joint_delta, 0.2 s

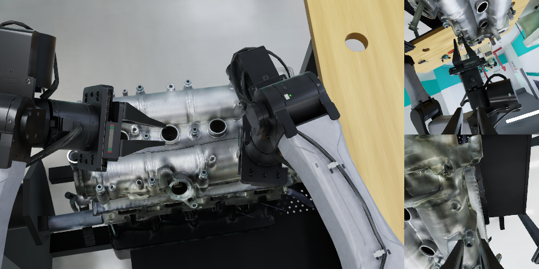R joints 23 102 108 -89 0 116, 316 -95 217, 10 5 -99, -99 6 -10, 20. L joints -8 92 113 -83 56 -94, 299 51 371, 15 -85 -51, 91 -8 40, 19. Camera 0 2 987, 44 -2 -90, -1 -100 1

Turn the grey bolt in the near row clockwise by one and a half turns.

R502489517500508294499 L500500500500500500501
